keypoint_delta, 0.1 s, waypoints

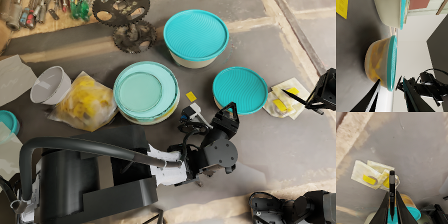R 388 459 209, -6 100 1, -50 -2 -87, 12. L 166 480 199, 49 15 86, 10 -99 12, 44. Camera 551, -2 93 38, 100 2 0

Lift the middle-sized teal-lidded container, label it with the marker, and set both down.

R500500500495500489508501510 L501501501502506499502497499
